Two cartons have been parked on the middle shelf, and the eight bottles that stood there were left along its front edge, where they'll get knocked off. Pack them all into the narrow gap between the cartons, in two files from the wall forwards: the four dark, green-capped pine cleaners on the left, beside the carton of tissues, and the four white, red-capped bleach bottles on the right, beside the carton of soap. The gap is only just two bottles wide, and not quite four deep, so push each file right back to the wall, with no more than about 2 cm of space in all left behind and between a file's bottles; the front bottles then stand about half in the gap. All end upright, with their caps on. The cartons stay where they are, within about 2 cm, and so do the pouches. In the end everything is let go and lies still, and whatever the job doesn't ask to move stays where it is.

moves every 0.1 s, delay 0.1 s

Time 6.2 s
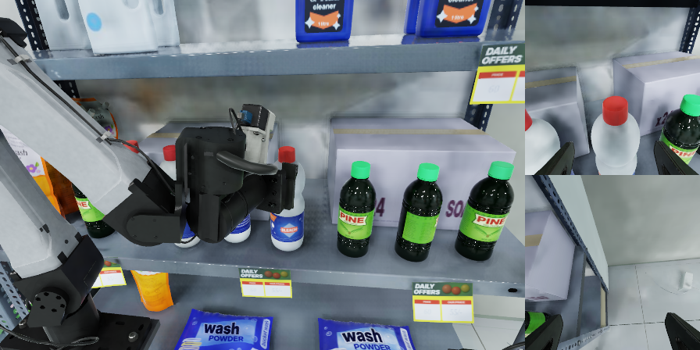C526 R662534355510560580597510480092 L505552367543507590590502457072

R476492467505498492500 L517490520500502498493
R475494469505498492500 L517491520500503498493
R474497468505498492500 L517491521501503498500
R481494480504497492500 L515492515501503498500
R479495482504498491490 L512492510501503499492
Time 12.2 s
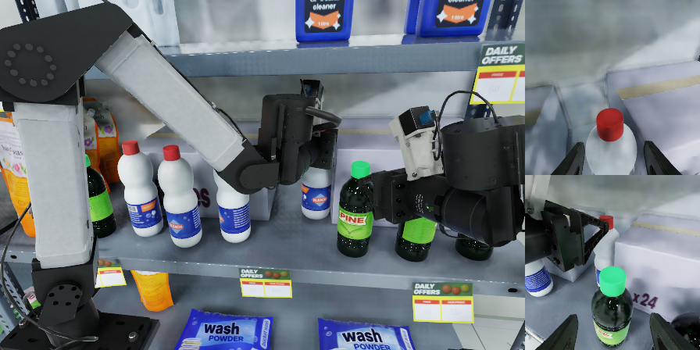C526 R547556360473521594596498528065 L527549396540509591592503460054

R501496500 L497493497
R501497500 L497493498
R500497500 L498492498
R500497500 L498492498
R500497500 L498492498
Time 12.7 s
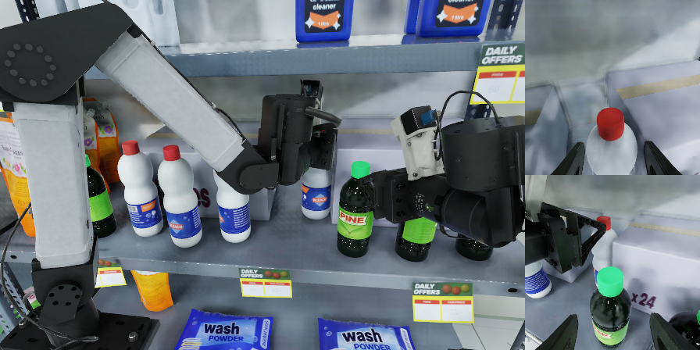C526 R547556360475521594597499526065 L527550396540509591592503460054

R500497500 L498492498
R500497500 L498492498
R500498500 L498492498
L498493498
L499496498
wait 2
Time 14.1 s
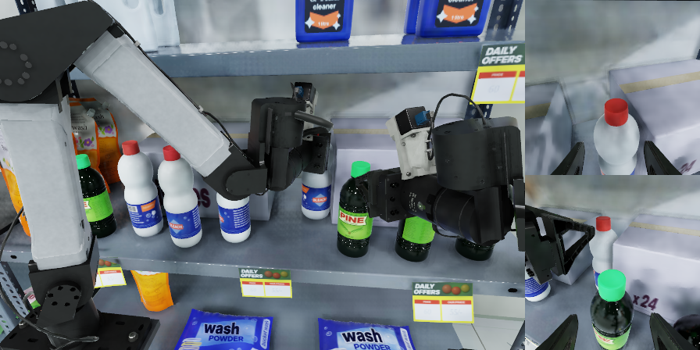C526 R546557362477521595597499524065 L522550391540509591591503460054

R495483524502509504493 L473503478499498498509
R495484525503510504493 L470505477499498498509
R494485527503510504500 L469504475
R497488522502508502492 L468502476499499499507
R499488517502507502492 L466500478499499499507
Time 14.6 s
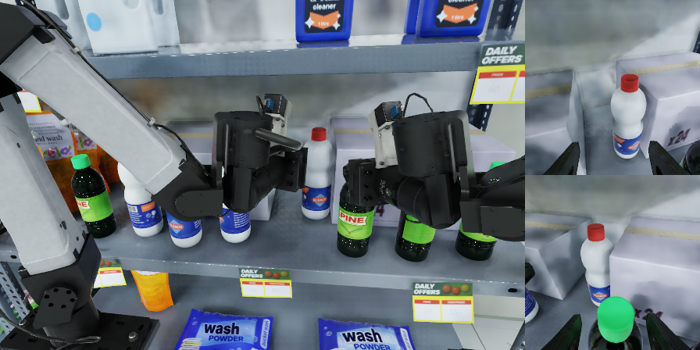C526 R543557371486521597599500514057 L510552380541509591591503459064

R498487514502505503500 L466499479
R498487511502504503460 L464498483
R499487509502503503460 L461499488500499499500
R500487508503503503470 L460498491
R499487507503502503470 L461497499501500499500
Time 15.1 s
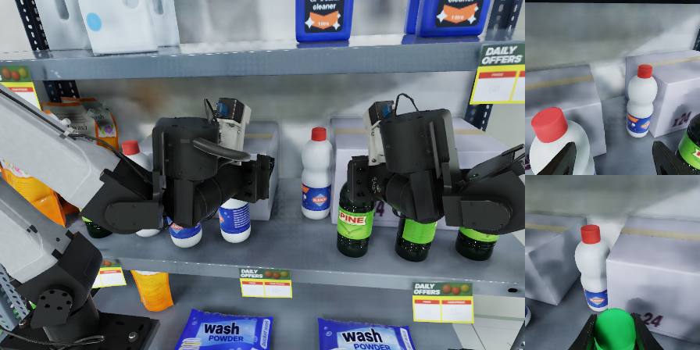C526 R543557373490521597599500510031 L494551372541509591591502459069

R499487507502502502470 L462497506
R500487507502502502490 L472499508501501500500
R494475509504503505490 L482500507
R489463511505503507490 L489502506501503502500
R475461513505503507490 L495504504501503503500
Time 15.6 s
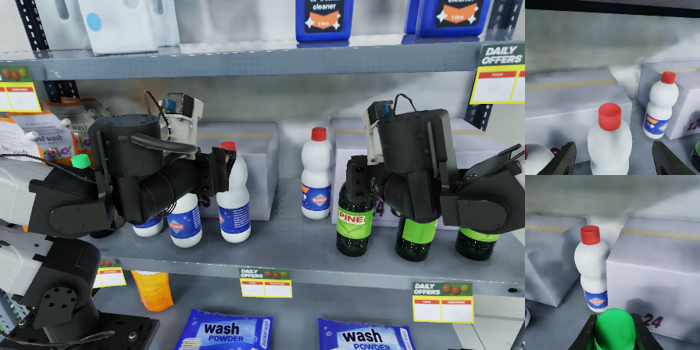C526 R542557374491521597600500510031 L478548374539506592592497461069

R464460515506502508490 L501504501501504503500
R466462513506502508490 L504505500500503504500
R465465513506502509490 L504504501500502504500
R463466513506503509490 L503504502500502504500
R457468514506502509490 L503504501499502503500
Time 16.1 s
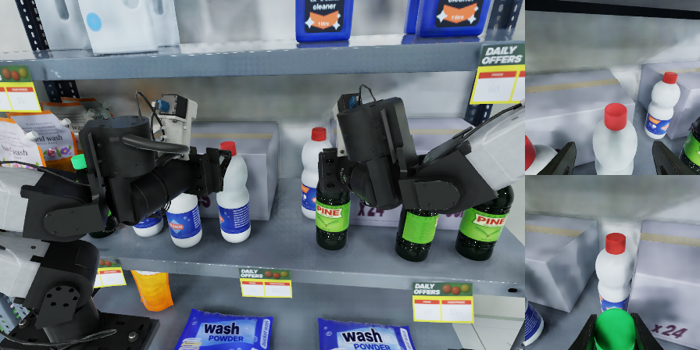C526 R530555378490522597599499511031 L477548374540505591592497460069

R455468515507501509490 L503504501499501503500
R455468517507501509490 L503503502
R461468516506502508490 L503502502
R466469524506502507490 L503502502
R469469532506502507490 L503502502
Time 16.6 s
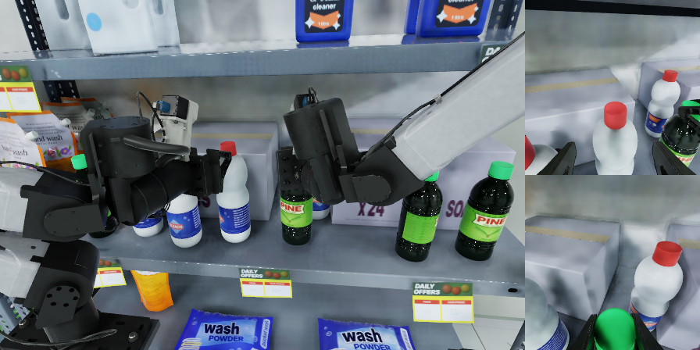C526 R514555382487521597599500513031 L477549374540505591591498460069

R479470527506502506490 L503502502
R490470531506501506490 L503502502
R498468537506501505490 L503501501
R498467544506501505490 L502499501
R496467543507500505490 L501497500
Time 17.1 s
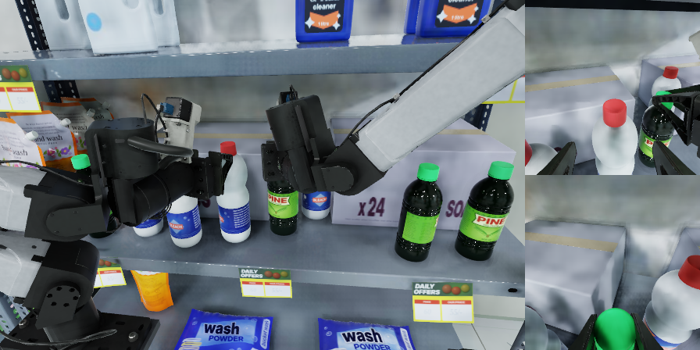C526 R510555392488521597599501512031 L478550374541507591591500459069

R492467539507499505490 L501497500
R490468537507498505490 L501497500
R491467535507498505490 L501497500
R492467534507498505490 L501497500
R493466529507499505490 L501497500
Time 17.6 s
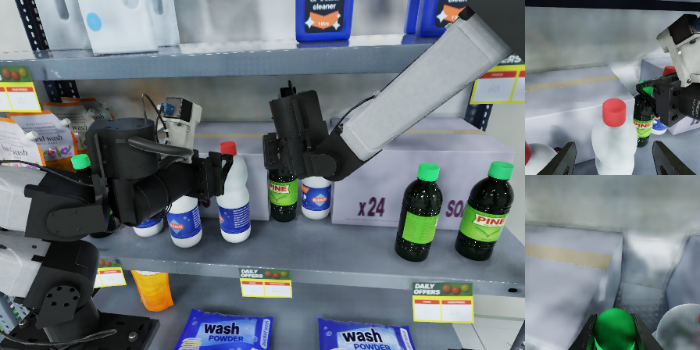C526 R510556405489521597599501511031 L478550374541507591591500459069

R494466525508499505490 L501497500
R496480515505499502490 L501497500
R497495508502499500490 L501497500
R497498506 L501497500
R498497506502500500516 L501497500
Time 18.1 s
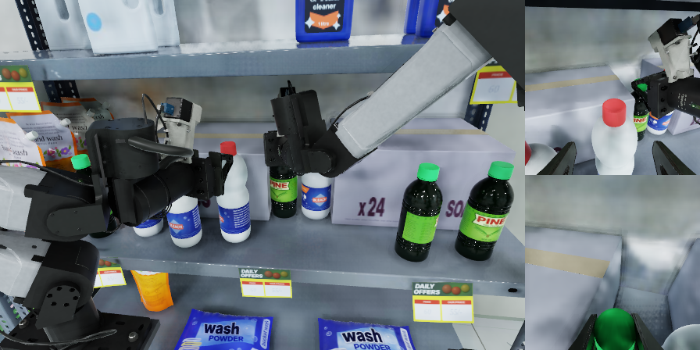C526 R510557409489521597599500512031 L478550374541507591591500459069

R498497505501500499516 L501497500
R498494504501499499514 L501497500
R499492503 L501497500
R500490496 L501497500
R501488489 L500497500
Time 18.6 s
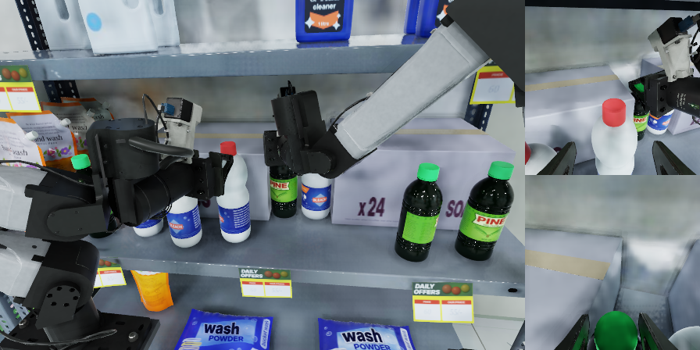C526 R510557410489521597599500511045 L478550374541507591591500459069

R503487483 L500497500
R504486479 L500497500
R504488481 L500497500
R505491485 L500497500
R505493488 L500497500
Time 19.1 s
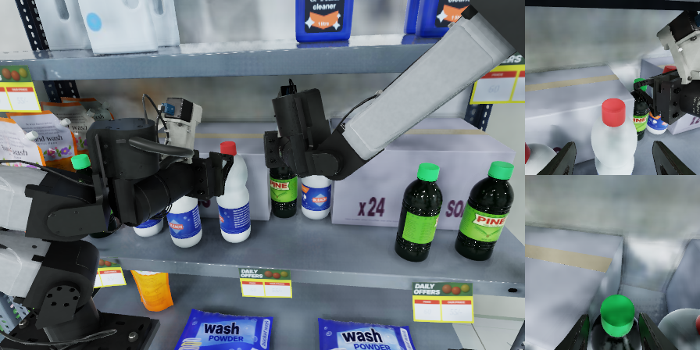C526 R510555404488520597599500513045 L478550374541507591591500459069

R505493489 L500497500
R504492489 L500497500
R504491489 L500497500
R504491489
R504492492
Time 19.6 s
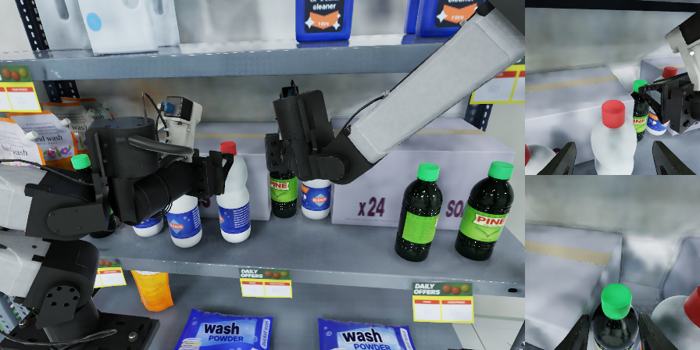C526 R511555400488520597599499512045 L478549374541507591591500459069

R503492494
R503493496
R502494497
R502494497
R502493497
R502493497
R502493497
R502493497
R502493497
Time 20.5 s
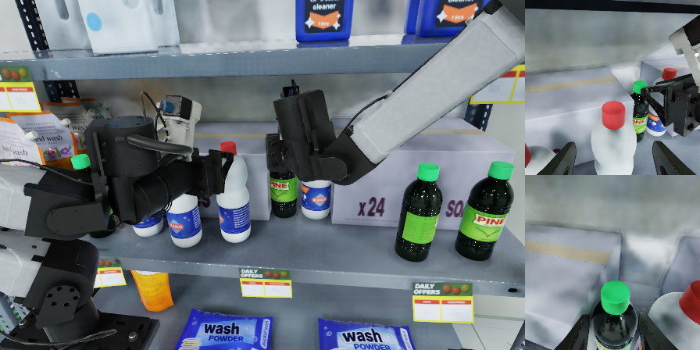C526 R511554399488520597599499512045 L478549374541506591591500459069

R502494498
R501497498
hold
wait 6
R505500495500501500500 L501499504500499500500
R510501489501503500500 L503497508501497500500
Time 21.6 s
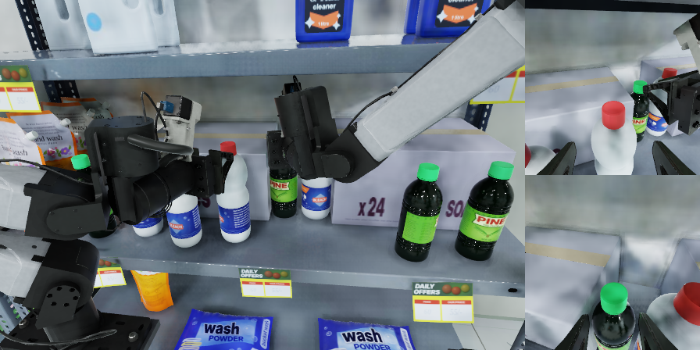C526 R512553398489520597599499512045 L478549374541506591591500459069

R519501481502505501500 L506496515501495500500
R526500475502507501500 L508498520500493501500
R528499475502507501500 L507499521500492502500
R529497475503508501509 L507501521500492501495
R531499474503508501509 L506502521500491501495
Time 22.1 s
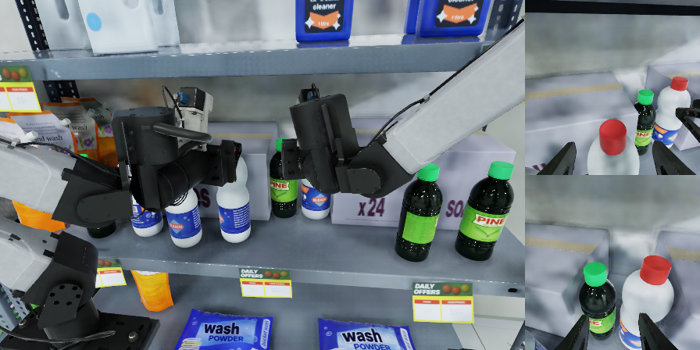C526 R520554388493519598600499507048 L482547381535505594594500465068

R533500472503508501500 L505504523500491501500
R523498483502507501500 L500503516500493500500
R523498484502507501507 L498503511500494500493
R527501480502507500507 L497503509500495500493
R533503474502507500500 L498503510500494500500
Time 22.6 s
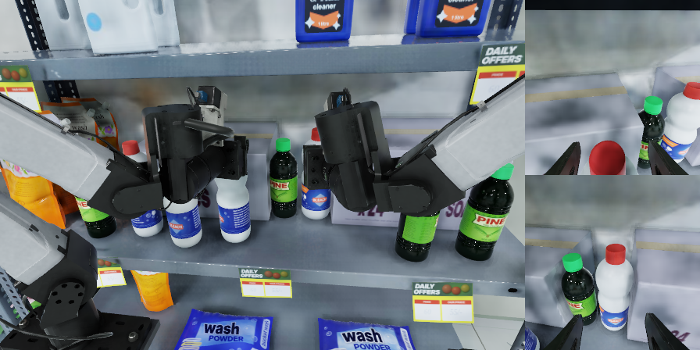C526 R531553378500516599600499500058 L485548387528506596596500472059

R524501483502506500500 L497503507500495500500
R525501484502506500505 L497502504500496500460
R528504481502506499505 L495502503500497500460
R535503477503507499500 L496502503500497500465
R524501485502506500500 L497502502500498500472
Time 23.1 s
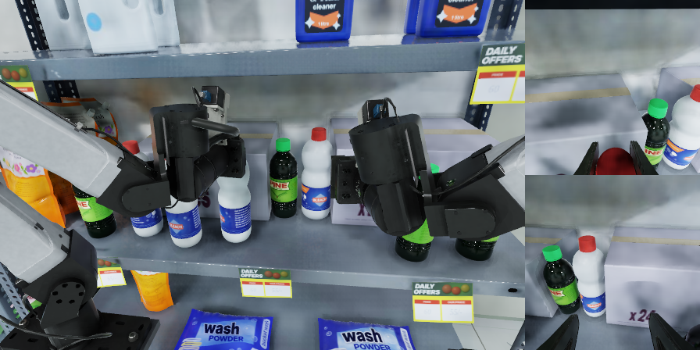C526 R542553368506513599600499494064 L485548389525506597597501475029

R527502487503506499500 L498502502500498500472
R531504486503506499500 L498502502500498500472
R538504482503507498500 L498502502
R526502489502506498500 L498502502
R528502493502506498500 L502492502501498498490
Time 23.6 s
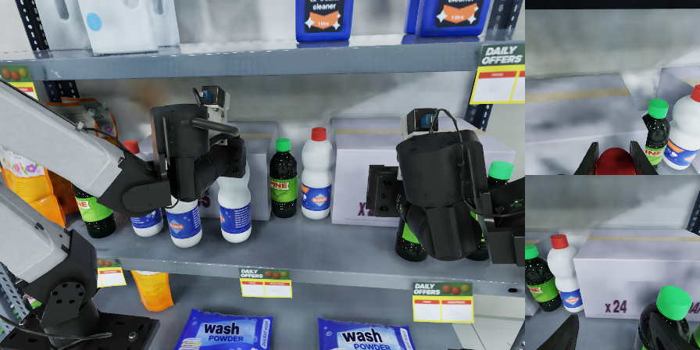C526 R555554360512509599599501488064 L485548389525506597597501475029

R533505494502507497500 L506482501502498496490
R535505495502507497500 L508476500502498495490
R528504498501506495500 L520475497502499494490
R521505500500505493500 L532474493503501492490
R515505500499504493500 L535475492503502491490
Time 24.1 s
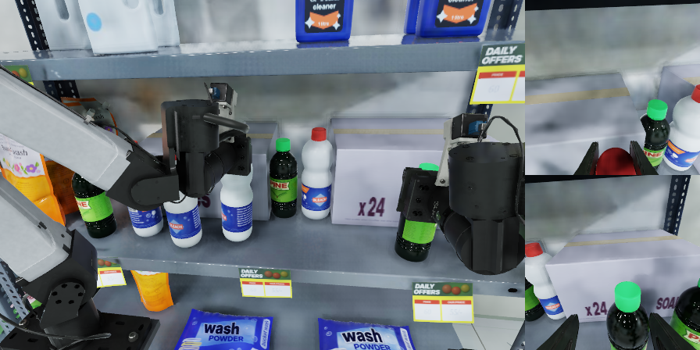C526 R566554357518505598598506481064 L489548389524508597597504476029

R509505501498502493500 L536478492502501490490
R504503502498502494500 L536479493502500490490
R502503502498501495500 L540479492502501489490
R501503502498501495500 L528479493502500489490
R501503502498501495500 L529479493502501490490
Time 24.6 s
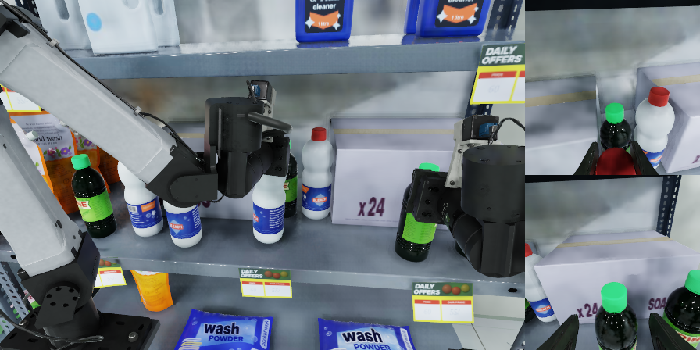C526 R569554357521504598598505479064 L505547386530508595595503470029

R501502502499501495500 L532480492502500491490
R500502502499501496500 L540481491502501492490
R501503502498501495500 L543481491502503492490
R501503502498501495500 L543481494502503492490
R501503502498501496500 L532481496502502492490
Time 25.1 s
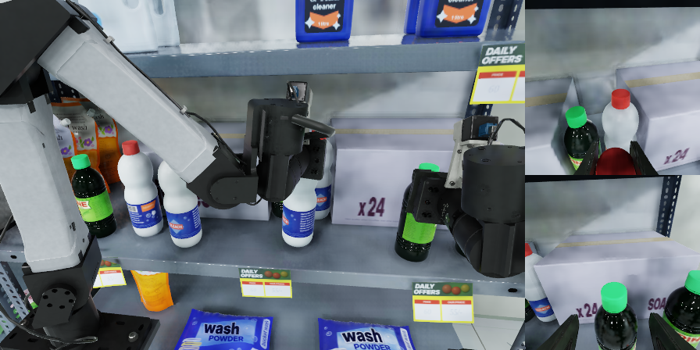C526 R569554357520504598598504479064 L521548383534508594594502466029

R500502502499501496500 L520481509503501492490
R500501502499501496500 L510480522503500492490
R500502502499501496500 L508481524503501493490
R501503502498501495500 L505482522502500494490
R501503502498501495500 L502495510501501498490
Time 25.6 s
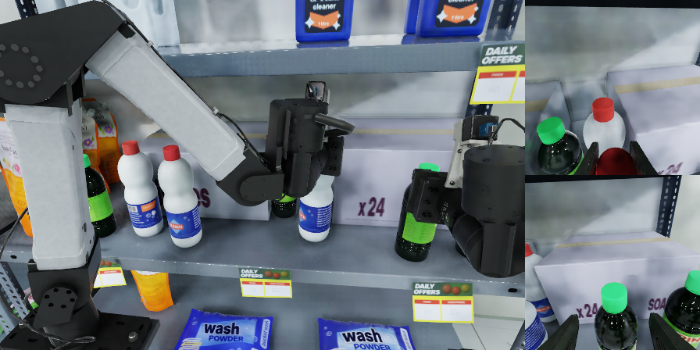C526 R569554357520504598598505479064 L527548388534506594594501466029

R501503502498501495500 L501508501500502501490
R501502502498501496500 L500508498500502501526
R500503502498501496500 L500507498500502501526
R500501502499501497500 L499505497499502501520
R500500502 L498504497
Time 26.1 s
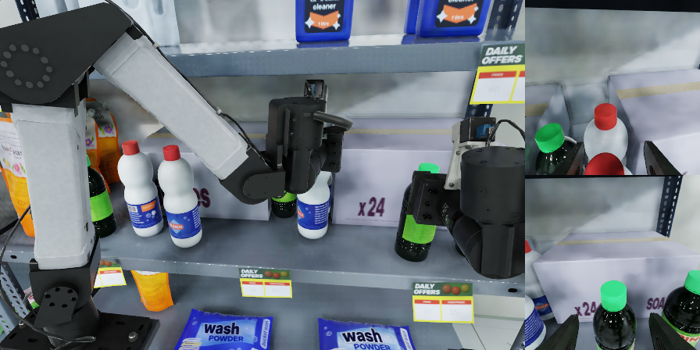C526 R569555357521504598598503479064 L527548390534505594594499466054

R500501502499501497500 L495502487
R500501502499501497500 L491498477
R500501502499501497500 L485496466
R500501502499501497500 L482498457
R500501502499501497500 L483516463498497501500
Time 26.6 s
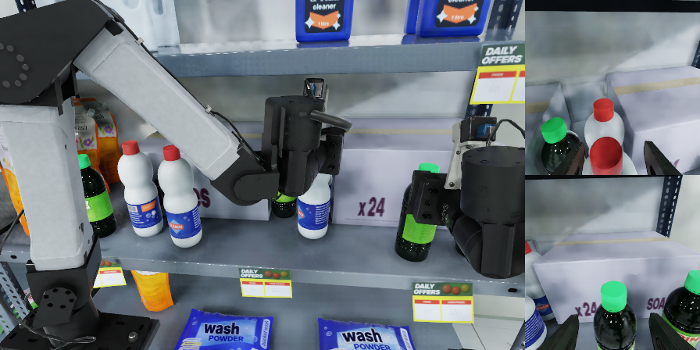C526 R569555357521504598598503479064 L526546384536506593593501464054

R500501502499501497500 L485533472496494502500
R501501502499501497500 L487540481496493502500
L490548486495493502494
L491553488495493503494
L492555489495494502500
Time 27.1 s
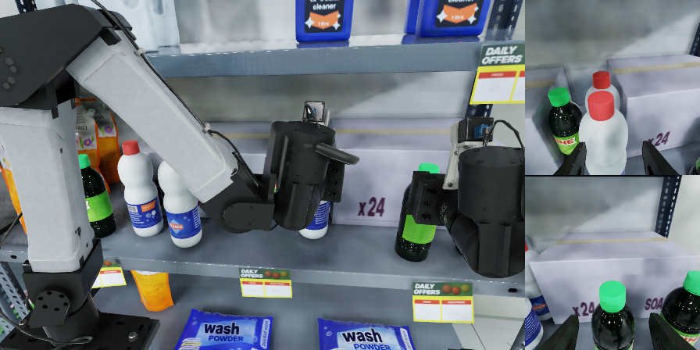C526 R570555357522504598598501478064 L525555374533509594594501467050

L491542491496495501500
L491542493497495501494
L492544494497495500494
L493552493497495502500
L493538494497496501500
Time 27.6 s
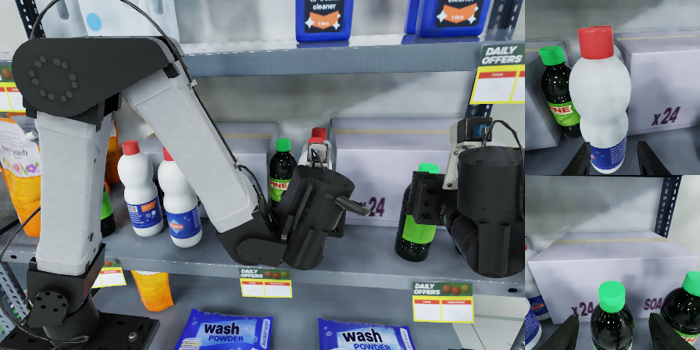C526 R570555357522504597598500478064 L524572373527514595596502472043

L496534497498496499494
L498535501498496497494
L499542502498496499500
L499534512498496500500
L500522521499497498500
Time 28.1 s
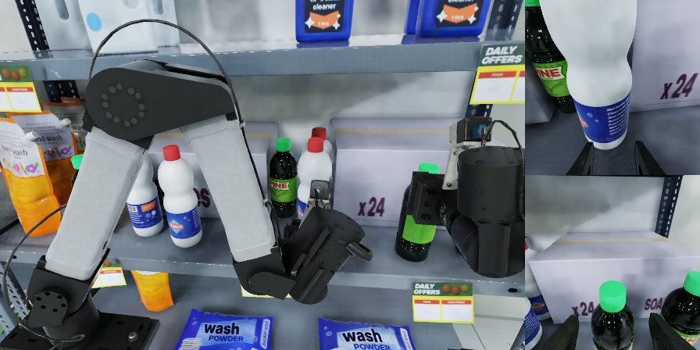C526 R570555357522504598598500478064 L525588373524518595597503475037

L498510531500497498500
L496508534500498501500
L499507537501500504500
L501507541502501504500
L504507543502503505500
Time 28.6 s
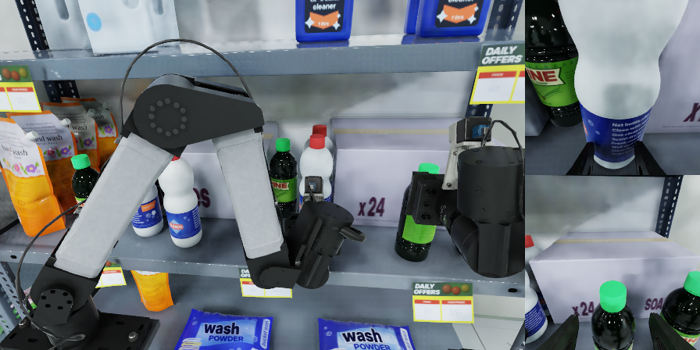C526 R569555357521504598598500478064 L525589385519515597598496481037

L504508541501503506500
L502509531501503506500
L503508525501503505500
L504508520501502504500
L504508520500502504500
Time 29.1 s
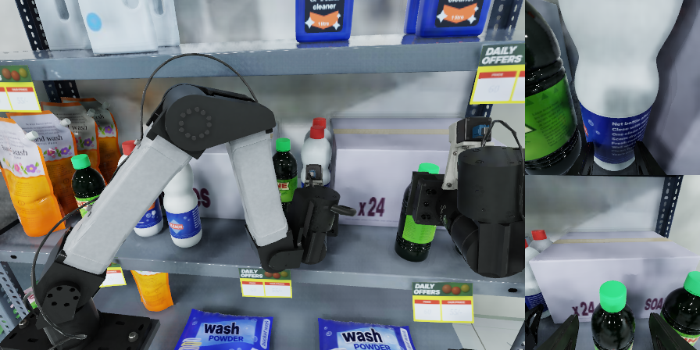C526 R569555357522504598598500478064 L527589399520512597598497480037

L503508518500502503500
L502507515500502503500
L501508511500501503500
L500508510
L500507511
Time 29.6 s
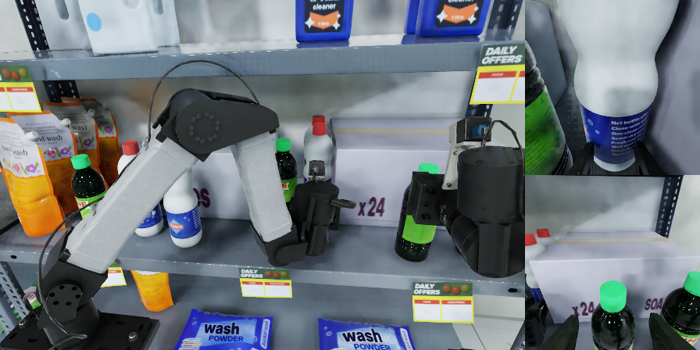C526 R569555357522504598598500478064 L529589404520510597598499480037

L500507512
L501507513
L500507510
L500508506
L499508504
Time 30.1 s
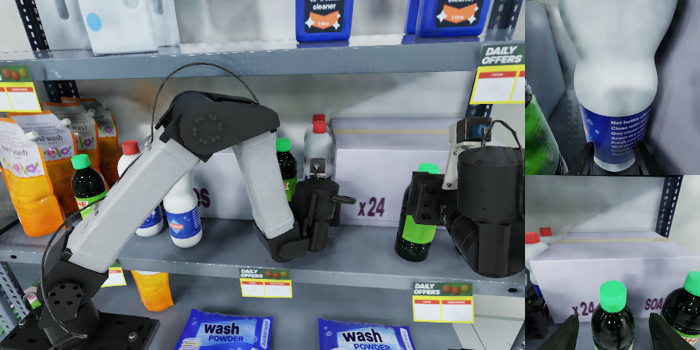C526 R569555357522504598598500478064 L530589407520510598598499480037

L499507503
L499508503
L499508503
L499508503
L499508503
L499508503
L499508503
L499507502
L499507501
L499507500
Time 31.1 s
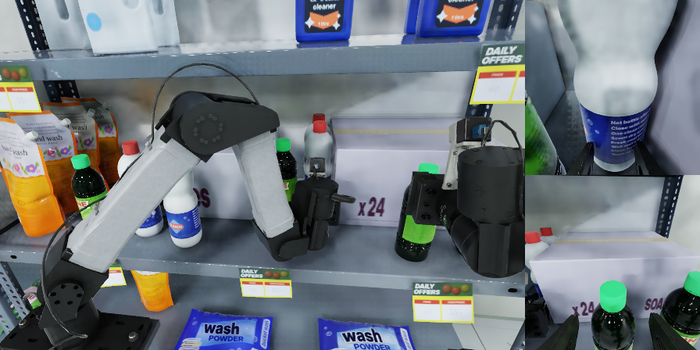C526 R569555357521504598598500478064 L530589408520510597598499480037

L499507500
R500499503500501500500 L498502492499501501500
R500498505500502500500 L497498484499501500500
R499498512500504500500 L493496471497502501500
R498497517500506500500 L490493458495503501500
R498499517499505498500 L494483457496502498500
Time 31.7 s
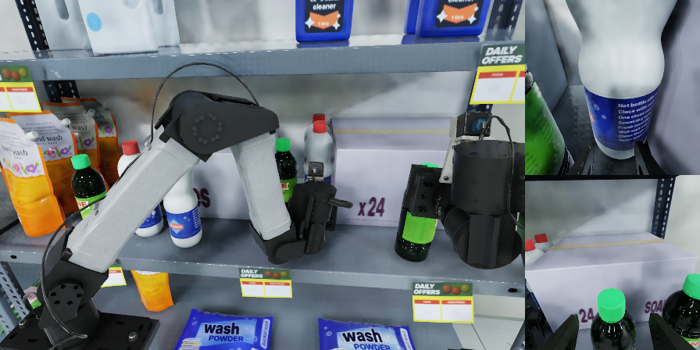C526 R570553360527503596596504473064 L528593406521514597598504479037

R499502516499504498494 L492471457497502494500
R500502517499504499494 L483470458497501495500
R500502519499505499500 L477471458496501496500
R499502513 L483476469498500495500
R499503508499501499492 L480474473498500494500
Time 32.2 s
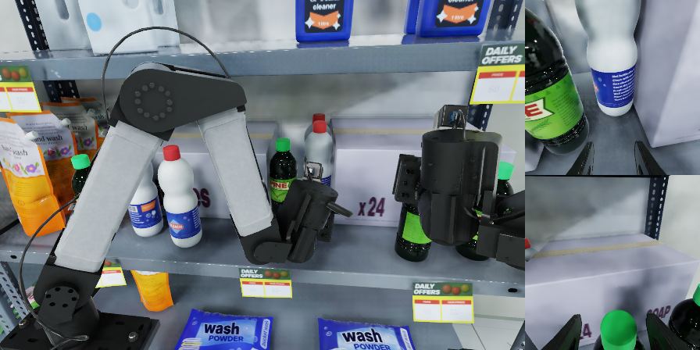C526 R570554367536504593593503464059 L524587390527522594596505471037

R500502505500500499492 L472475472496501497500
R500502506500501499500 L467470468495502497500
R500502504 L478472475498501494500
R499502502499500498460 L478475478498502493517
R499501501500499499460 L471480477496503498517
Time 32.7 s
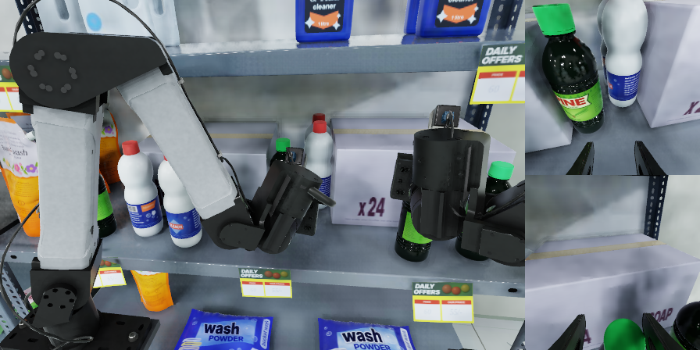C526 R571554370538504592592503462042 L516579382530527592595503468042

R499501500499499499469 L464475474495505498508
R499502500499499499470 L477475480498504494500
R500501500499499499470 L476478482498504494514
L470485481497505499514
L463480479497505499506
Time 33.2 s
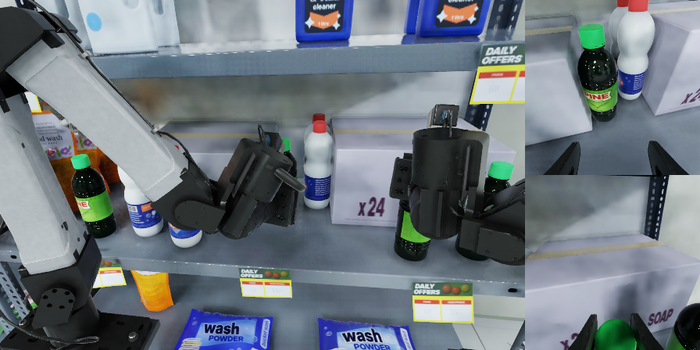C526 R571554370538504592592503462031 L504571377533533588593503464064

L475482484499504496500
R498494501501500501490 L475485486500504496500
R496486502502500502490 L468490486499504500500
R495479503504500504490 L461485486499505500500
R496479502505500505490 L473486489501504498500
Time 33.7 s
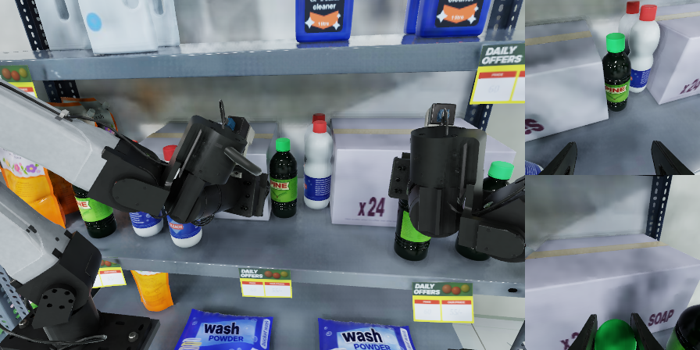C526 R570554371537505593593501463031 L492563372539536585591501458067

R486478505505498505490 L473489492502503498500
R475479507504496505490 L466495494501502502500
R465481510504494504490 L458491495502502501500
R472485507503495504490 L472492496502502499500
R472488506503494503490 L476497498503501500500
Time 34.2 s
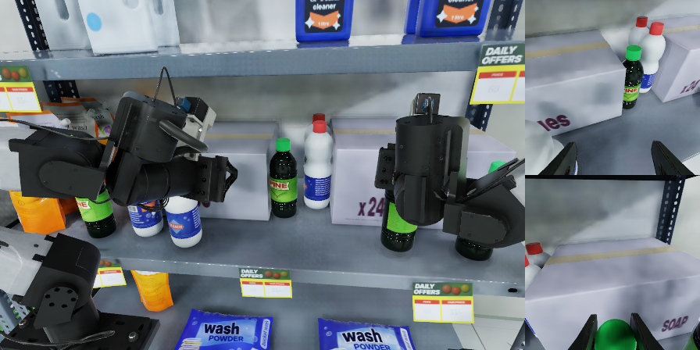C526 R563551374533504594594502467031 L479554370542533584590498456067

R469488505503494504490 L474501500502500503500
R461490505503492504490 L468499500503499502500
R458490505503492504490 L469498499504499501500
R455489505504491505490 L470498500505498500500
R453489505503491504490 L469500503505495500500
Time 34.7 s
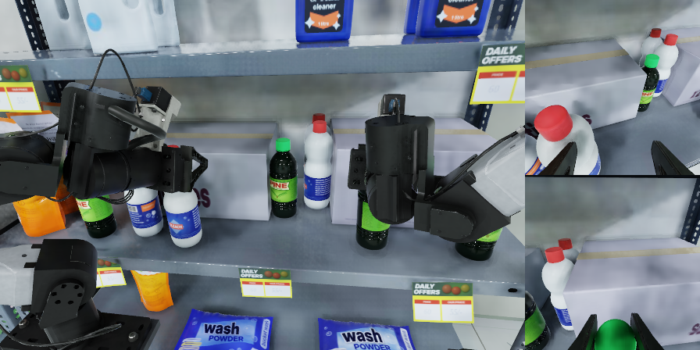C526 R550551376524504597597502476031 L466550371540530587591499459067

R452489504503490504490 L469503505504494500500
R465488503503493504490 L480507503502497501500
R464488502503493504490 L489508500502499501500
R460488503503493504490 L494510499501501502500
R452488503503491504490 L491509501501498502500
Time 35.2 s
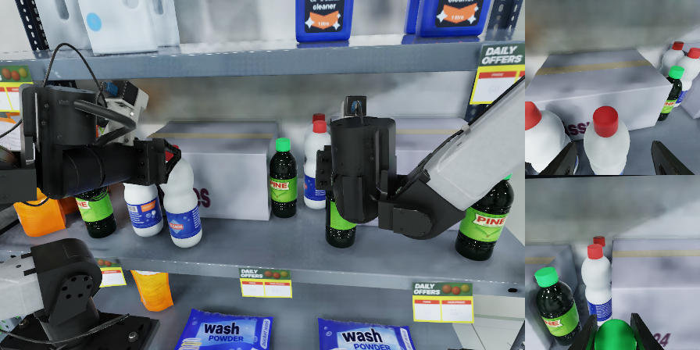C526 R535552379513505599599502487031 L455547373532524592594498467067

R464487502503493504490 L493509501
R464487502503493504490 L498510499
R461486503503493504490 L500510499
R452487504503491504490 L500510499
R463486502503492504490 L500510499
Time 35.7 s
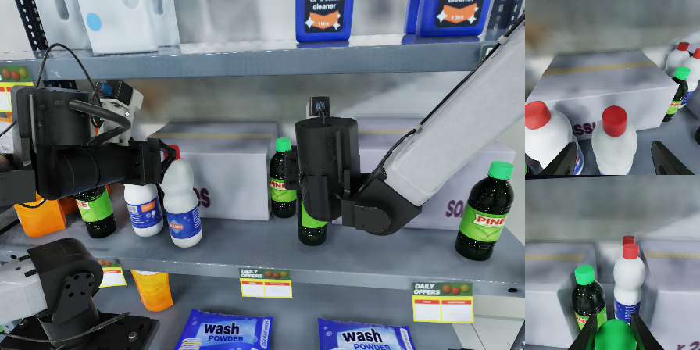C526 R520552382504505600600502496031 L453547374531523592595499469067

R465487507504492504490 L500510499
R465487514504492504490 L500510499
R468487514503493504490 L500510499
R482487521503495504490 L499510500
R496486530504499504490 L499510500
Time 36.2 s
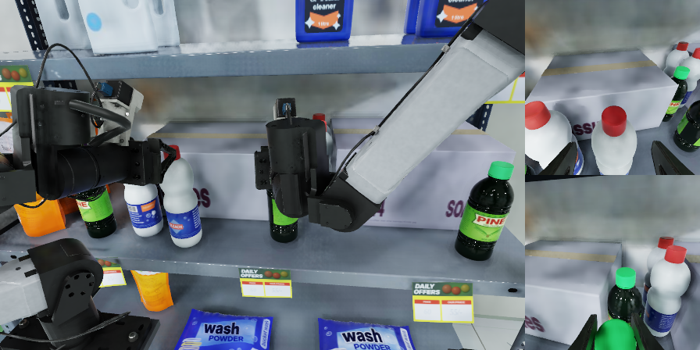C526 R507552386493504600600503507031 L453547374531523592595499469067

R502488530504501503490 L500510499
R500489523504500503490 L500510499
R499500510501499501490 L500510499
R499510502500498498490 L500510499
R499509499500499499516 L500510499
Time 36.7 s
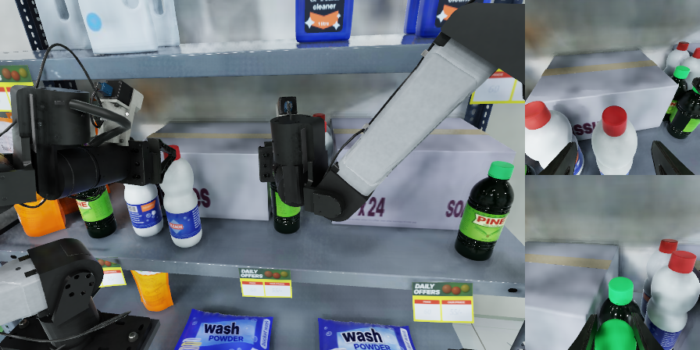C526 R509554395495504600600502505031 L453547374531523592595499469067

R499508499499499499516 L500510499
R500506498499499499514 L500510499
R500503497 L499507500
R500501487 L499504500
R501499478 L499502500
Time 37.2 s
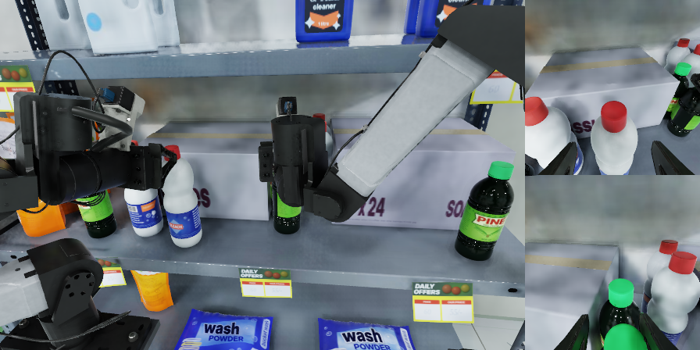C526 R509554395495503600600501505046 L453549374531524592595500468067

R504497466
R506496455 L499502500
R506511457498502499500 L499502500
R506526463496504500500 L499502500
R508530475496506499500
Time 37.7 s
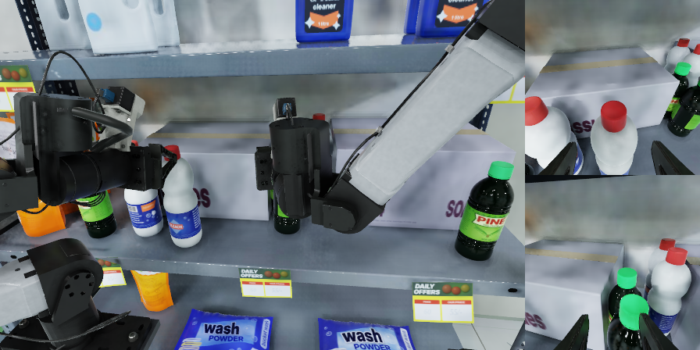C526 R507553383492504600600501508046 L453549374531524592595500468067

R509539482495507499500
R507550486494508498500 L499501501
R506557486494507498500 L499501500
R505556488494507499493
R505554491495507500493
